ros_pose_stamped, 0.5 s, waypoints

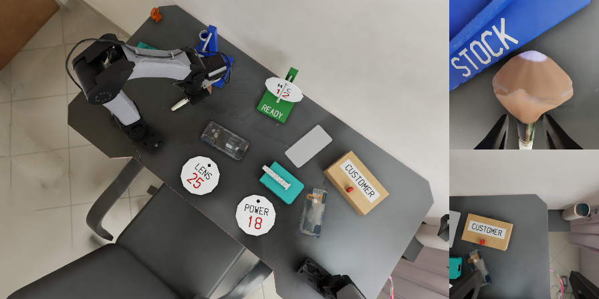R 278 -444 314, 47 1 -88, 1 -100 0, 92. L 220 333 18, 0 14 -99, -26 -96 -14, 40. Camera -6 7 952, 15 12 -98, 63 -78 0
right_pose: {position: {x: 0.2785, y: -0.4441, z: 0.3140}, orientation: {x: -0.970, y: -0.006, z: -0.244, w: 0.002}}
right_gripper: {position: 0.0920}
left_pose: {position: {x: 0.2198, y: 0.3329, z: 0.0179}, orientation: {x: -0.989, y: 0.130, z: 0.008, w: 0.071}}
left_gripper: {position: 0.0399}

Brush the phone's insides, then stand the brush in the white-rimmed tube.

left_gripper: {position: 0.0001}
